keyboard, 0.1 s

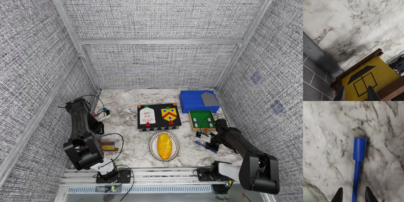R 377 847 304, -17 98 7, 44 1 90, 31. L -308 706 337, 20 98 -8, 83 -21 -52, 31. Camera 889, 0 77 63, 100 0 0

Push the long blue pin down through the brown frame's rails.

R> a4 w2 l1 L> x1
